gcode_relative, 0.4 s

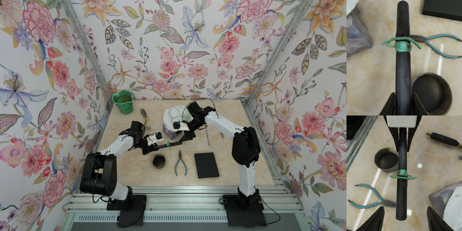R 323 25 152, -19 67 -72, 96 26 -1, 57. L 278 164 97, 15 -63 -76, -96 -26 3, 19. Camera -133 61 901, 64 0 -77, 0 -100 0

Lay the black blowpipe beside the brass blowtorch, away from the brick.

T1 G91 G1 X17.5 Y-32.3 Z28.9 A0.8 B-1.7 C-1.3 S57.9
T2 G91 G1 X-6.3 Y94.5 Z24.0 A2.8 B-4.0 C35.3 S0.0
